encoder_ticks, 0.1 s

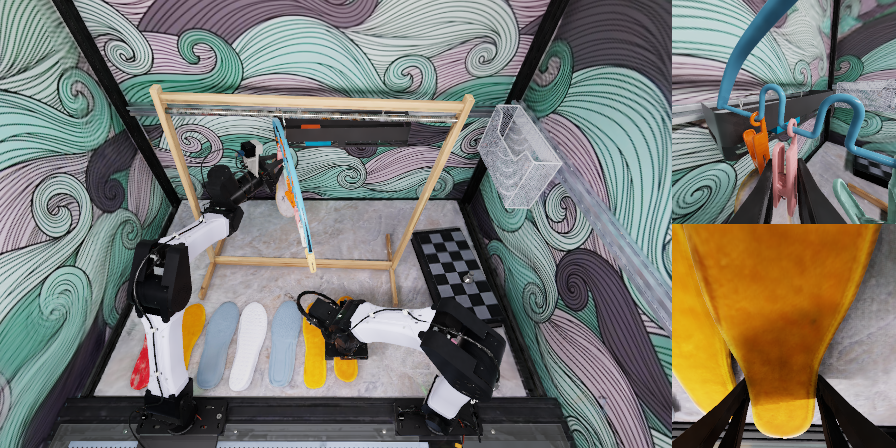R joints 56 93 49 -43 3 55, 151 -87 20, 8 1 -100, 2 -100 -1, 60. L joints -11 122 94 42 35 -5, 578 92 336, 67 -72 20, -72 -69 -4, 21. Camera -129 -61 880, 65 0 -76, 0 -100 0
2689,3103,2607,1556,2084,2679,60,1928,3439,3114,2526,2447,1986,21

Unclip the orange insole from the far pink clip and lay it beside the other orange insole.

2690,3097,2595,1540,2091,2680,57,1928,3441,3117,2524,2445,1987,19
